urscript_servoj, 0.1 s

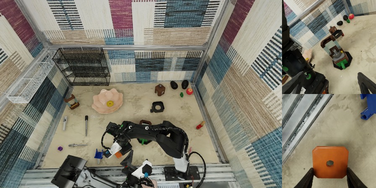R joints 66 108 78 -51 -12 -62, 126 52 50, -15 21 -97, 79 61 1, 55. L joints -111 112 80 -78 -81 -74, 47 -58 186, 94 -29 -16, -33 -76 -57, 90. Camera -132 -73 893, 64 -1 -77, -3 -100 -1
servoj([1.1454, 1.8910, 1.3549, -0.8964, -0.2121, -1.0802]) # right
rq_move(103) # right
servoj([-1.9292, 1.9529, 1.4043, -1.3633, -1.4127, -1.2998]) # left
rq_move(6) # left

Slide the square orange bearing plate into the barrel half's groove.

servoj([1.1454, 1.8910, 1.3549, -0.8975, -0.2121, -1.0802]) # right
rq_move(133) # right
